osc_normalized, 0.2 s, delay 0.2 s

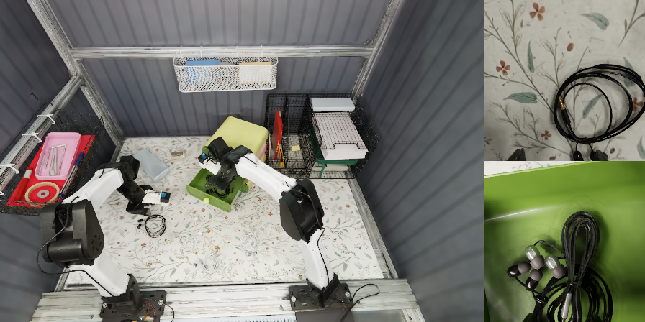R 381 29 128, 24 32 -92, 80 -60 0, 37. L 306 298 75, -1 -17 -99, -100 6 0, 44. Camera -115 -48 877, 63 -2 -78, -3 -100 0

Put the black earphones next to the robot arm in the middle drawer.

[-0.050, -0.072, 0.162, 0.008, -0.014, -0.009, 0.17, 0.001, 0.003, -0.001, 0.000, 0.000, 0.000, 0.02]
